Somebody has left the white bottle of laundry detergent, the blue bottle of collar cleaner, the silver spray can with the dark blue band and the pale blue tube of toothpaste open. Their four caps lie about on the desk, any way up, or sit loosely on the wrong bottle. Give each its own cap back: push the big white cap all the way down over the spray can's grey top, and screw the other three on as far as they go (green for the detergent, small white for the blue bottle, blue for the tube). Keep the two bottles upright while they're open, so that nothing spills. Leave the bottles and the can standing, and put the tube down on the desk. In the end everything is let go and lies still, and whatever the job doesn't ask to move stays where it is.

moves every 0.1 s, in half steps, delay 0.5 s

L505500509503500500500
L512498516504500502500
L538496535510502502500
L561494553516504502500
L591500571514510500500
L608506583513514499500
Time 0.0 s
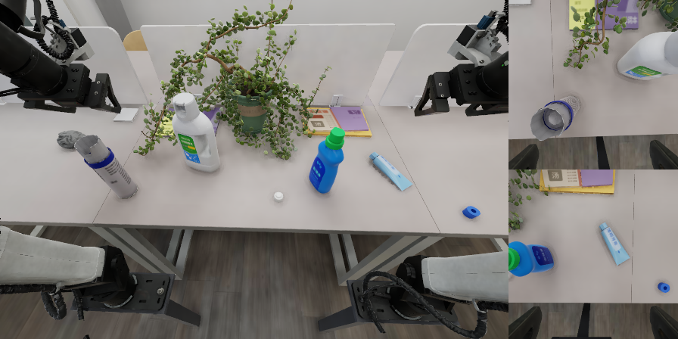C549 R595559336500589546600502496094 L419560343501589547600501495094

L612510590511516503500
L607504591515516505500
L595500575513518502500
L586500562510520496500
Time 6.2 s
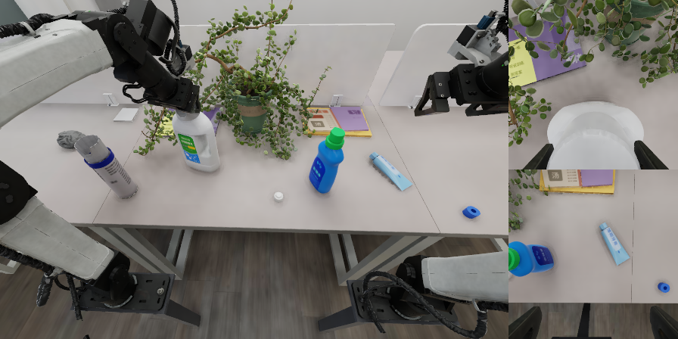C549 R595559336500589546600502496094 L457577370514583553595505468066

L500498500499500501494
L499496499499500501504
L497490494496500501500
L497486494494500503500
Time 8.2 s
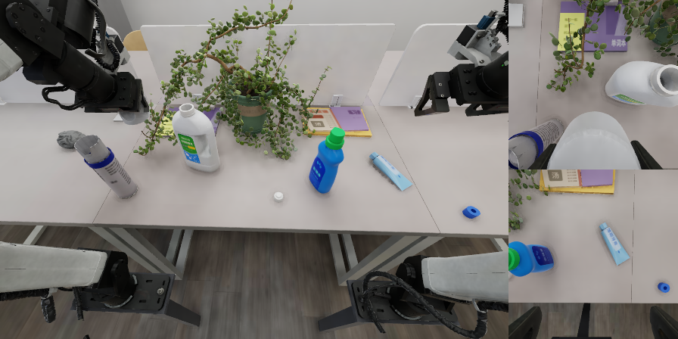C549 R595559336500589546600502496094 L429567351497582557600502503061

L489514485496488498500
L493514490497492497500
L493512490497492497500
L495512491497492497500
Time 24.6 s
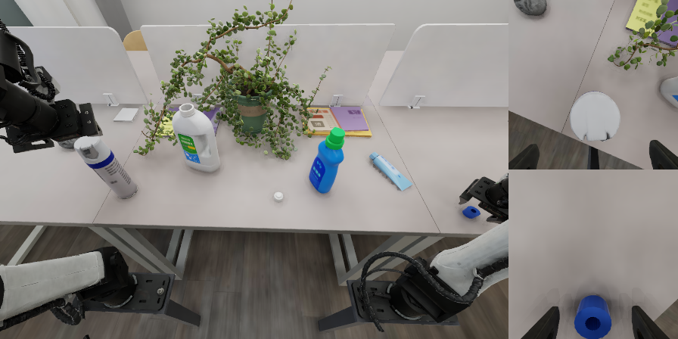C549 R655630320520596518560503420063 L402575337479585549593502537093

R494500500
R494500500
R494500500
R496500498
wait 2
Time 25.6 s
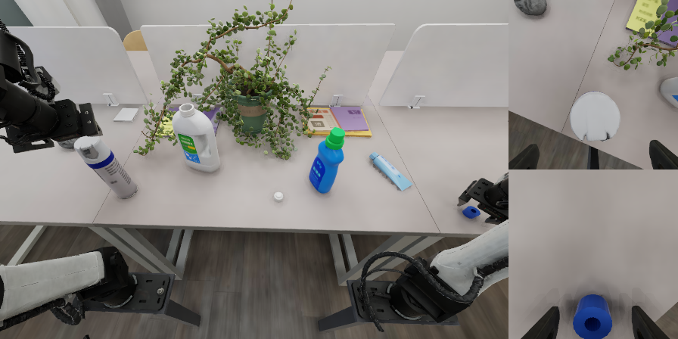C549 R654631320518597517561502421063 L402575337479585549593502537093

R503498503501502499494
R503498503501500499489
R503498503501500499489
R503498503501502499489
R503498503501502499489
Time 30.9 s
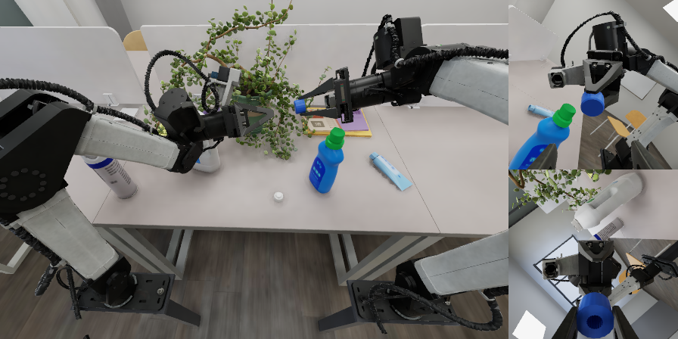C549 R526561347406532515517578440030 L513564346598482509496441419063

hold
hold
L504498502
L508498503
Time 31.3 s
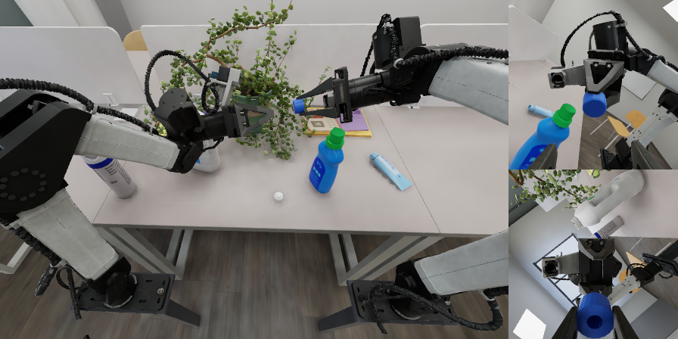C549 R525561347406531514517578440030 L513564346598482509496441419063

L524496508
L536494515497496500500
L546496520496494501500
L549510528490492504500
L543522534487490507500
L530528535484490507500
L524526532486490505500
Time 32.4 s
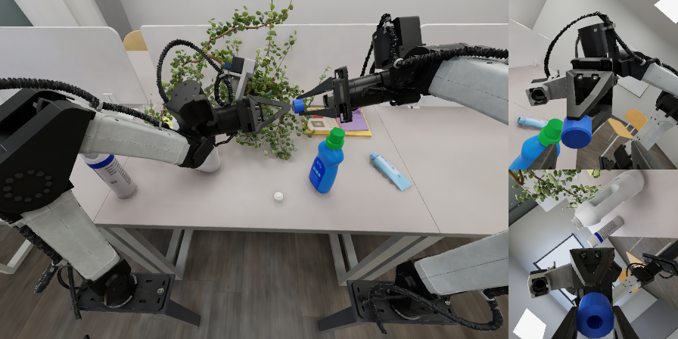C549 R525561347406531514517578440030 L522558344598479505493446416063

L523518519493496504500
L518520519493496504500
L515522522491496505500
L509524522490496504494
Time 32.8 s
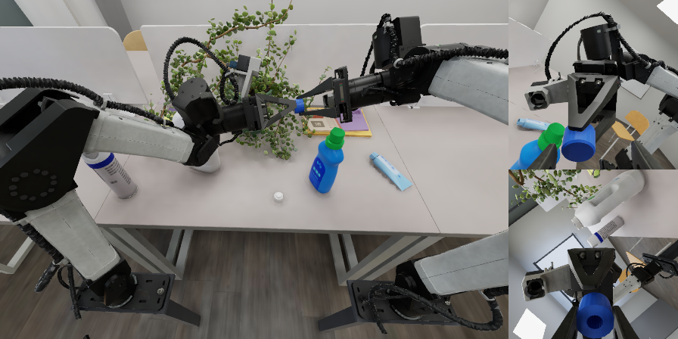C549 R525561347406531514517578440030 L524558344598479506493445417063

L509526522490496504494
L509524519491496505489
L508522517491496505489
L507518516493496504489
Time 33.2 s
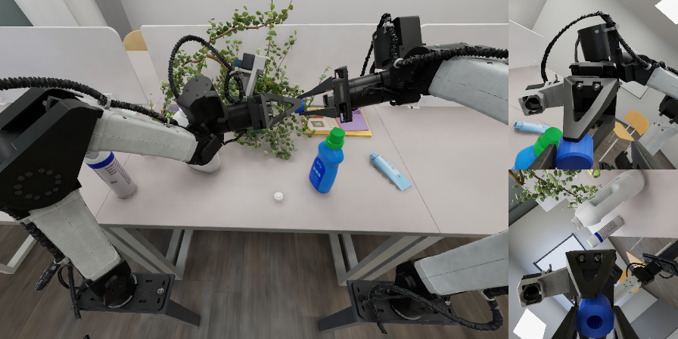C549 R525561347406531514517578440030 L526557344598479505493446416063

L505514511494498503489
L503510509496498501489
L501504504497498500489
L499500501499498499489
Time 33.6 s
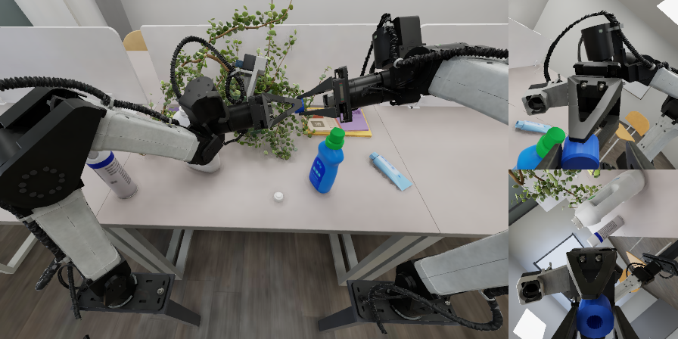C549 R525561347406531514517578440030 L527558345598480506494445417051

L499498501500500500489
L499498501500500500489
L500498500500500500494
L500498500500500500494
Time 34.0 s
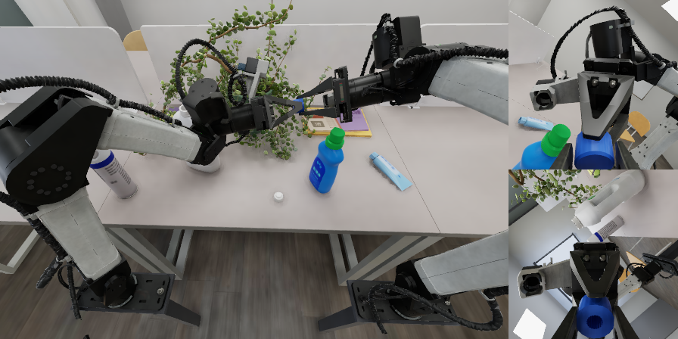C549 R525561347406531514517578440030 L528560347598481507495443418034

L500498500500500500494
L500498500500500500504
hold
hold
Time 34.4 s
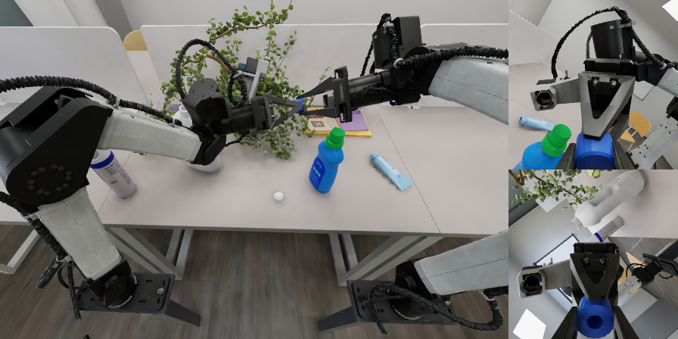C549 R525561347406531514517578440030 L528560347598481508495443418030

R500502500500500500533
R500502500500500500533
R500502500500500500519
hold
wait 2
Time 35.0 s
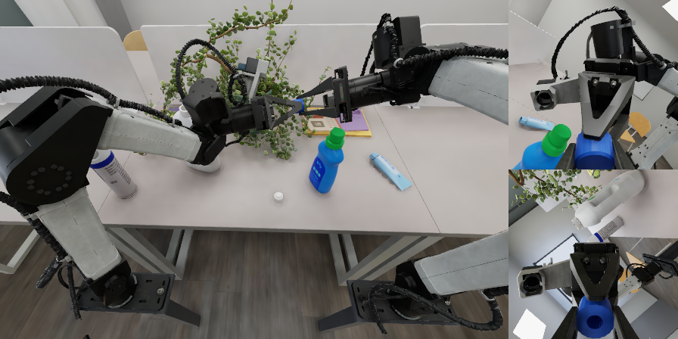C549 R525561347406531514517578440036 L528560347598481508495442418030

R504502496 L493496496
R509502492497498500500 L489496494503502497500
R525500485499496499500 L473498489504504496500
R540498479499494496500 L460500483507508496500
R560494482512496489510 L450506484504504499500
R575492487526496484510 L439512491500500500500
R585498494543498473505 L454500489
R592504502555498462500 L468486481506502497500
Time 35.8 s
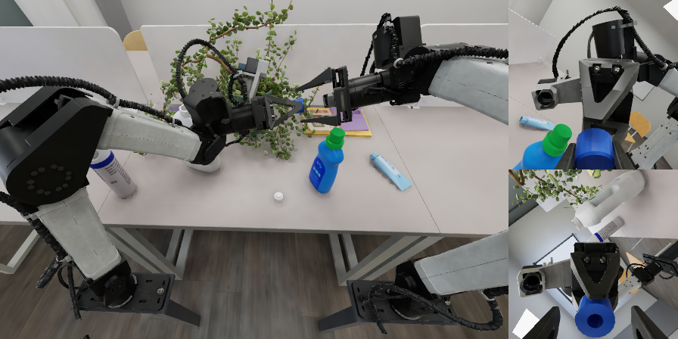C549 R525561347406532514517578440062 L528560347598482508496442419030

R597518513564496451500 L481478477509504495500
R601524517568494444500 L482480475509506495500
R605542527569490436500 L484484477507506496500
R608558536566486430500 L484486477506506497500
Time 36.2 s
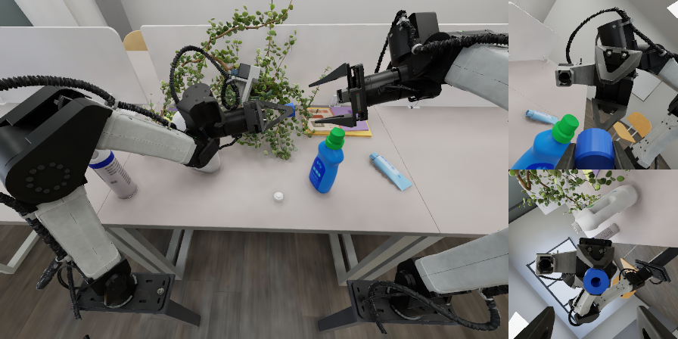C549 R534560347408536518521582448071 L523564349598483510498440420030

R612578540559482426500 L486486483506504497500
R619596545551478422500 L489488491506502497500
R625612539541474421500 L494494497
R628622534537470419500
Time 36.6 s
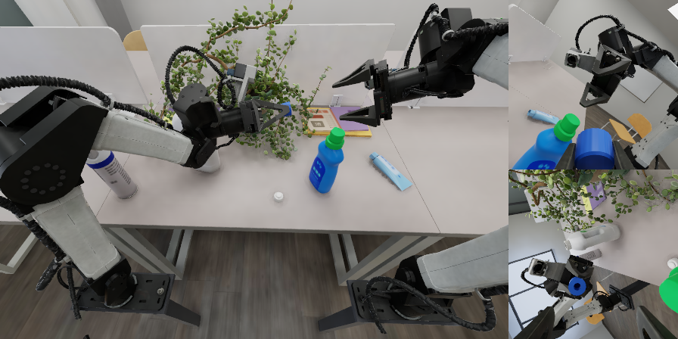C549 R549563352418547532539588474071 L522564348598483510498440420030

R630624518529464420500 L500504500
R631620511525458419500
R633618499520454419500
R632618489515450420500
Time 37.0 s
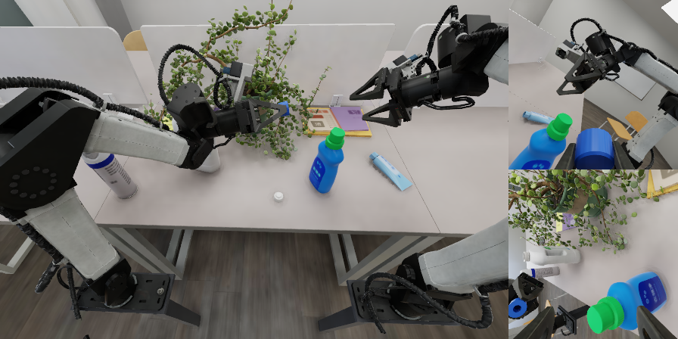C549 R566573360434561543568573501071 L520561346598481508495443418030

R625610479511448427500
R618602474506448434500
R597590466495462450500
R575582457484476466500
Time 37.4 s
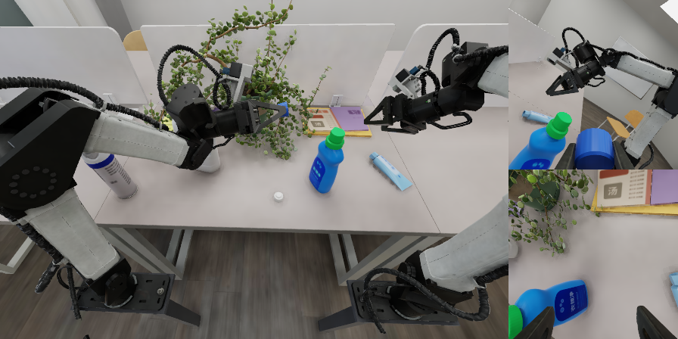C549 R586590364453576545588543520071 L520562345598481507495443418030

R544558462485486478500
R521538470488490487500
R508522476492494494500
R505518479493496498500
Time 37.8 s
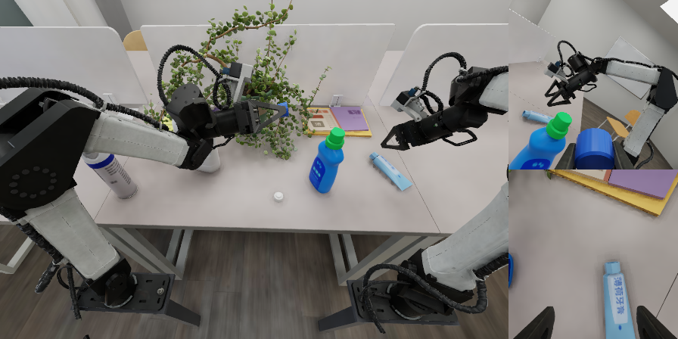C549 R605606363471586542591511541071 L520562345598481507495443418030

R503518480492498500500
R502518479492498500500
R501516480493500501500
R501514483494500503500
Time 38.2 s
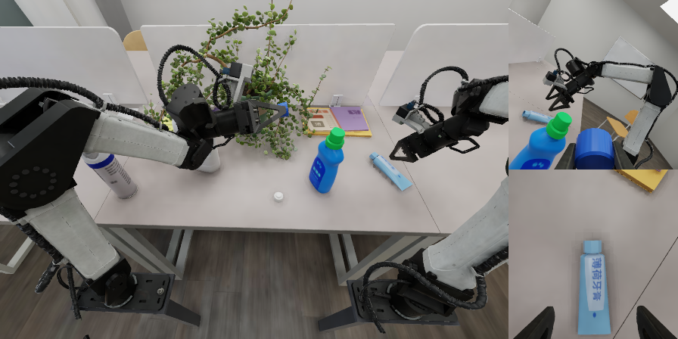C549 R612612360479591537588502547071 L520562345598481507495443418030

R499508490
R497502494
R496502496
R496500496
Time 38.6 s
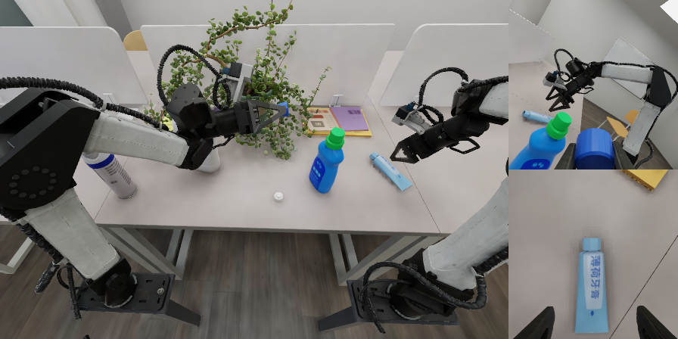C549 R612613360480591536588501548071 L520562345598481507495443418030

R497500497
hold
hold
R498504504
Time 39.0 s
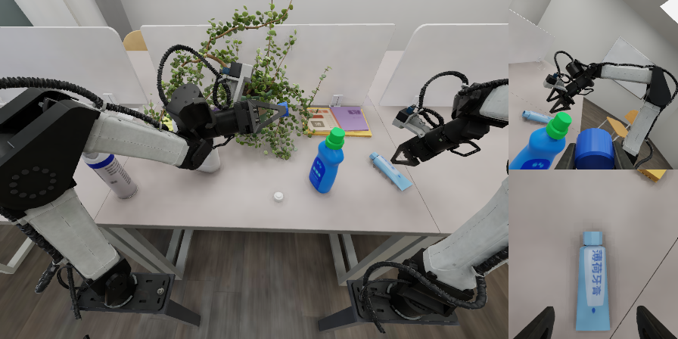C549 R613614358479592535588501548071 L520562345598481507495443418030

R498510507503500500500
R499524517507502499500
R501536527511502498500
R502546537513500496500
R503546544516500496500
R504536543516502496500
R500526538514502498500
R495518535514502498500
R492516529513502499500
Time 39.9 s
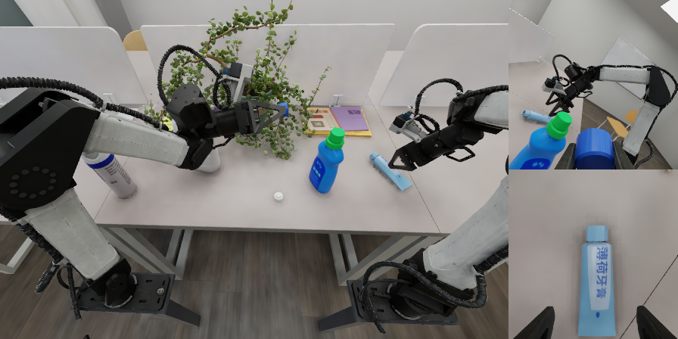C549 R612620357479592533588503548071 L520562346598481507495442418030

R491512525510500499500
R491510522507500502500
R491506520504500502500
R488508514503500503500
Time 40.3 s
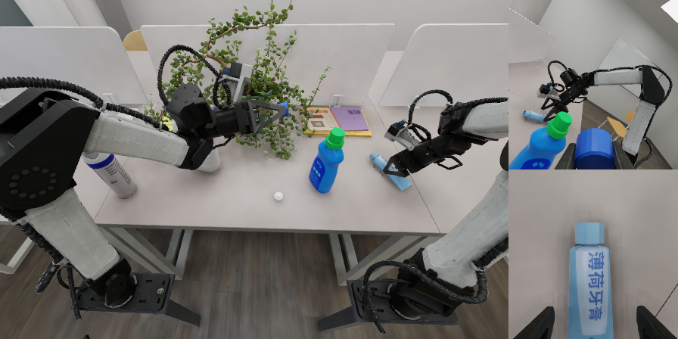C549 R613627359480591535588501548071 L520562346598481507495442418030

R487508512500500503500
R488506511
R488502511
R490498512
